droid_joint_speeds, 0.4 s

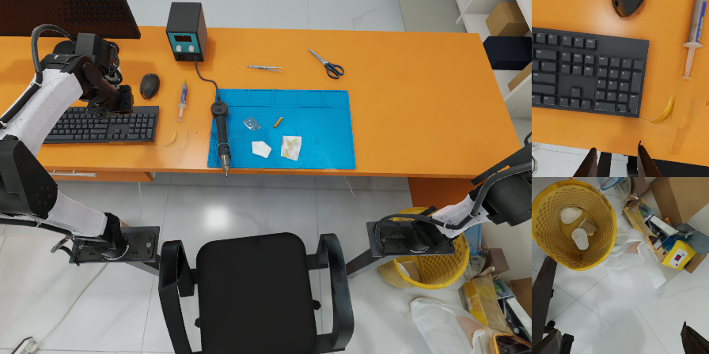R joints -62 82 50 -50 19 -26, 72 -653 74, -22 -28 -93, -56 -75 36, 91. L joints -6 87 73 -58 -4 -12, 333 378 152, 33 3 -94, 12 -99 0, 29. Camera -185 15 841, 42 -2 -91, -2 -100 1

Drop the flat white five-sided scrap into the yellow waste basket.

[0.51, -0.05, 0.05, -0.15, -0.05, 0.21, 0.00, 0.00, 0.00, 0.00, 0.00, 0.00, 0.00, 0.67]
